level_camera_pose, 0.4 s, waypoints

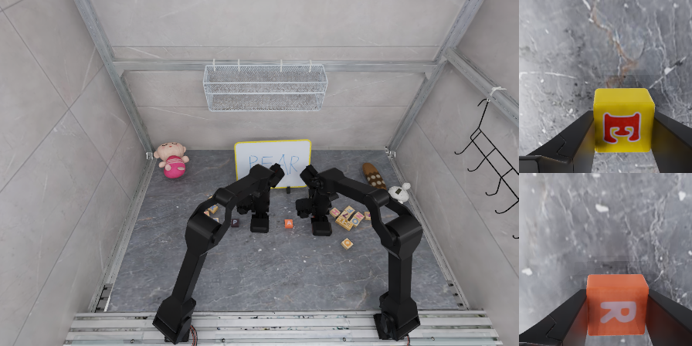R 218 831 466, 2 100 -3, 4 3 100, 25. L 10 830 476, -2 100 -4, 5 4 100, 25. Camera 864, 1 76 64, 100 -1 0
R555708367502600497504503600025 L502708369498600496505504600025

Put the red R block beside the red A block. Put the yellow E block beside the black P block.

R554709367502600496500504600000 L504709369498600497501503600000
